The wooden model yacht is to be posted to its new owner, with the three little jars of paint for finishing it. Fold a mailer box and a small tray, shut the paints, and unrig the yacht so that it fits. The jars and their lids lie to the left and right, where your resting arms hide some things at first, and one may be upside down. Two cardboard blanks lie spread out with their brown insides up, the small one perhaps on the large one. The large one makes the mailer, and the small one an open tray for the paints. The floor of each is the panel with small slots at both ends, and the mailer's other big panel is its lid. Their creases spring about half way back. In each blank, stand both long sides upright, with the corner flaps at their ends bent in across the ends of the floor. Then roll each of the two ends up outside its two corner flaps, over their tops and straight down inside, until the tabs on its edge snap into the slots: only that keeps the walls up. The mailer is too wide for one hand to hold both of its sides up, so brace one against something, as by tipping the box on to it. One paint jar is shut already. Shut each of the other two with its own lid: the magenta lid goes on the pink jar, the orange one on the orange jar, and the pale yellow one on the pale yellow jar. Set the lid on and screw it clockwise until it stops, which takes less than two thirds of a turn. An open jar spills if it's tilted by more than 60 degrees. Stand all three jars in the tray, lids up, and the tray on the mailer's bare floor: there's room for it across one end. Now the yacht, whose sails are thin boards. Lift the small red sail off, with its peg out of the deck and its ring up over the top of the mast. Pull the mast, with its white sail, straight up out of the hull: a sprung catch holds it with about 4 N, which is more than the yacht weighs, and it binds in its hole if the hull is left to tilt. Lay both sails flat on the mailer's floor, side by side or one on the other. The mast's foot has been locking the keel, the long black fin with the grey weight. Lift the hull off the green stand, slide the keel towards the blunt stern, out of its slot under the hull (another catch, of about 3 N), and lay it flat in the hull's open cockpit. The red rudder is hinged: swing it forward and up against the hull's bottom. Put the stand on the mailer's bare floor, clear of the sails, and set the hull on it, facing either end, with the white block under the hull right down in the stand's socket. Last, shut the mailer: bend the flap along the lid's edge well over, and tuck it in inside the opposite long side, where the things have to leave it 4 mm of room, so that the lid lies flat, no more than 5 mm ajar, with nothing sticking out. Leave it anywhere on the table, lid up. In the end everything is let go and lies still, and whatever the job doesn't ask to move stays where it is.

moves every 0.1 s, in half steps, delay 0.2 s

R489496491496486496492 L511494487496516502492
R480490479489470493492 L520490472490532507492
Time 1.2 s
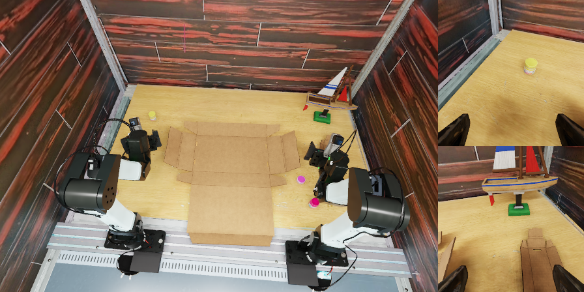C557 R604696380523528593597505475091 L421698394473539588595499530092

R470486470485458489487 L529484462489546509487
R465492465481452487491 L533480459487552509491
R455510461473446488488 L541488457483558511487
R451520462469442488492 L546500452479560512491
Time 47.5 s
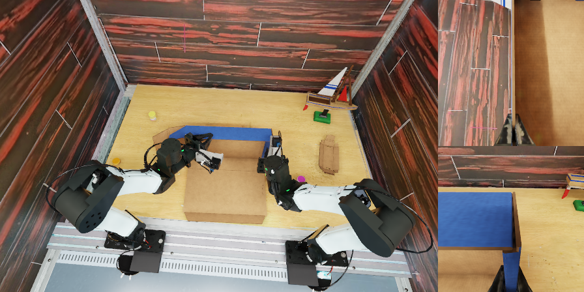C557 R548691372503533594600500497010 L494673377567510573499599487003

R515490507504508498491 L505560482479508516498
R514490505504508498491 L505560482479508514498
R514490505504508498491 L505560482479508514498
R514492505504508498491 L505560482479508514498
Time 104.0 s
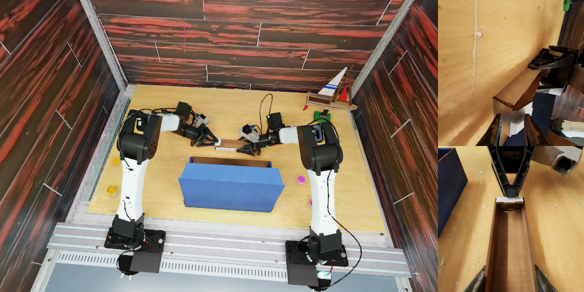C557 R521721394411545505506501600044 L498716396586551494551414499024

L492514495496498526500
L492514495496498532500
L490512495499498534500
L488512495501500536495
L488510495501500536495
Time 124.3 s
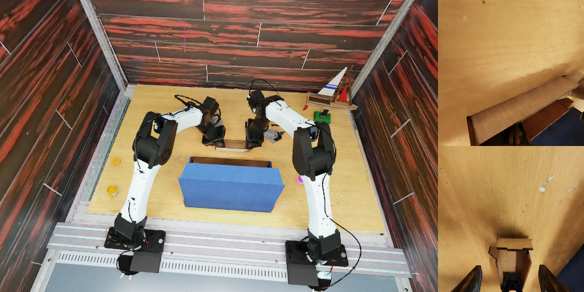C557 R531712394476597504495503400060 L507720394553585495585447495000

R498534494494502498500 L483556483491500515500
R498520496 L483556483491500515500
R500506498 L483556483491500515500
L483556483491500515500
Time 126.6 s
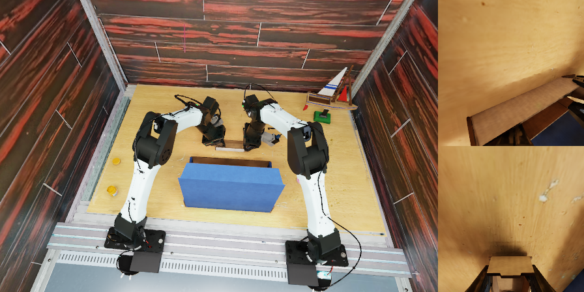C557 R530719393482598501494500400041 L507720394553585495585447495000

R498504498500500498480 L483556481489500515500
R490498495498498500491 L483556481489500515500
R484494495498496502492 L483556481491500515500
R479494494 L483556481491500515500
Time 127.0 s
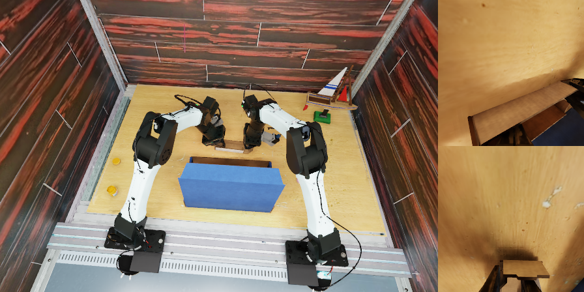C557 R531720394485599501494500400020 L507720394553585495584447495000

R479494492496496504500 L483556481491500515500
R481494489496496504500 L483556481491500515500
R489476487497498514506 L483556481491500515500
R495460486498500520506 L483556481491500515500
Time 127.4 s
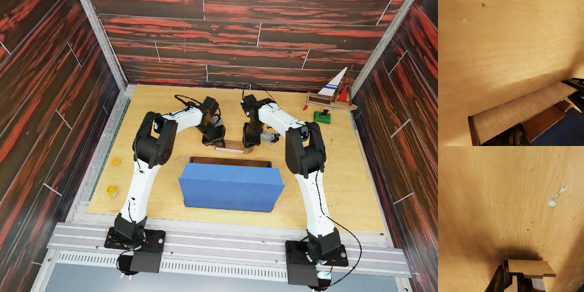C557 R531720395487599502494501400015 L507720394553585495584447495000

R509438487498500524500 L483556481491500515500
R519412490502498528500 L483556481491500517500
R518414495514454523500 L483556481491500517500
R510426497525408516500 L481554483491498515500
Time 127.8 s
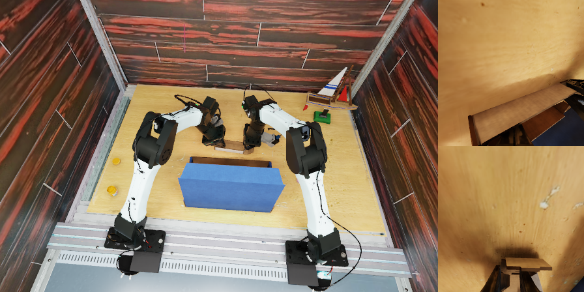C557 R531719393483598499493498400020 L507720394553584495584447495000

R498448496535372511500 L479554484491498517500
R494462494539352507500 L479554484491498517500
R494462498541344507500 L479554484491498515500
R494462498543340507500 L479554484491498515500
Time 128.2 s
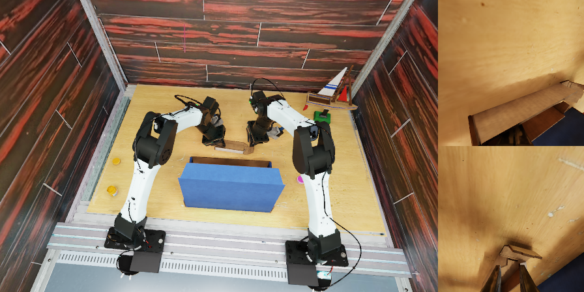C557 R534714393478598499530506405020 L507720394553584495584447495000

R494462500545338507500 L479554484491498517500
R492462503547336508500 L481554483491500517500
R492462505537380509500 L481554483491498517500
R492462503525424510500 L479554484491498515500
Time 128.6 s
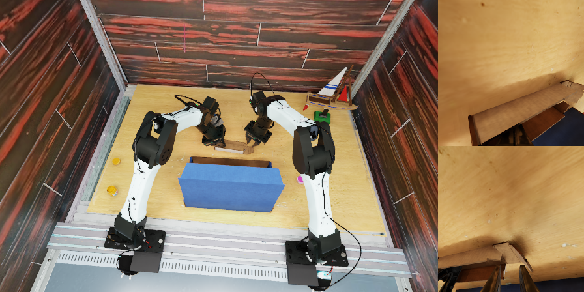C557 R535714391478598498586518451020 L507720394553584495584447495000

R492462505517458509500 L479554484491498515500
R492462505513476509500 L479554484491498517500
R492462505511486509500 L481554483491500517500
R492462505509490509500 L481554483491500515500
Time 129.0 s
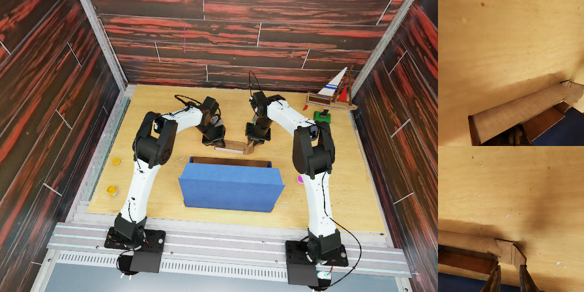C557 R535714391479598497597521488020 L507720394553584495584447495000

R492464505509494509500 L479554484491498515500
R494470504507498508500 L479554484491498517500
R496482502504500506500 L481554483491500517500
L481554483491500515500
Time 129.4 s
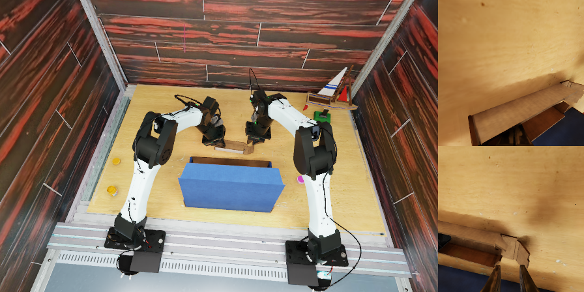C557 R534711391476597499597524494020 L507720394553584495584447495000

R502506502 L479554484491498515500
R502506502 L479554484491498515500
R502506504 L481554481491500517500
R500506502 L481554481491500517500
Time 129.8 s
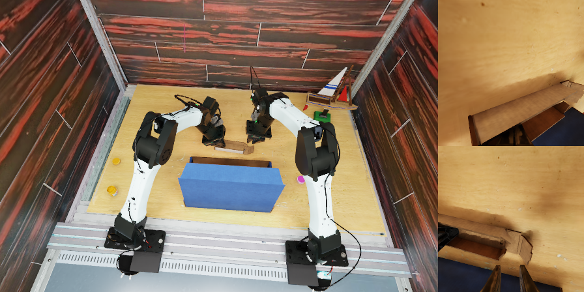C557 R534709391474597500597526495020 L507720394553584495584447495000

R500506502 L481554483491500515500
R500506502 L479554484491498515500
R500504500 L479554484491498515500
R500504500 L481554483491500515500
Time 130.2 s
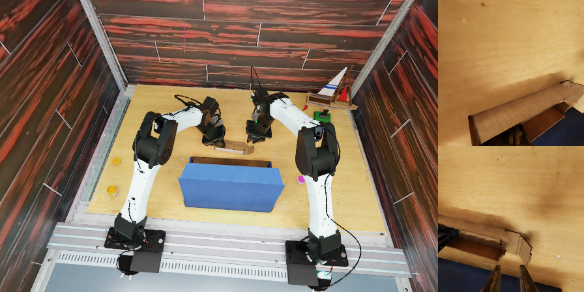C557 R534709391474597500596526495020 L507720394553584495584447495000

R500504500 L481554481491500515500
R500504500 L481554481491500515500
R500504500 L481554481491500517500
R500504500 L481554483491500515500
R500504500 L481554483491500515500
R500504500 L481554483491498515500
R500504500 L481554481491500515500
R502504500486544499506 L481554483491500515500
R500504500476588502506 L481554483491500517500
R500504500466622503509 L481554481491500515500
R500504500462640503506 L481554483491500515500
R500504500458648503510 L481554483491498515500
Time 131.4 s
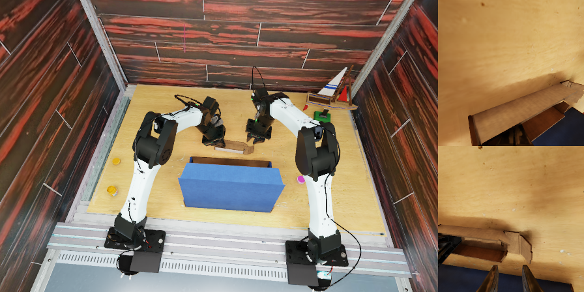C557 R534709391474597501593525472027 L507720394553584495584447495000

R500504500456654503507 L481554481491500515500
R500504500456656503510 L481554481491500515500
R500504502456658503506 L481554483491500517500
R496512496470616498500 L481554483491500517500
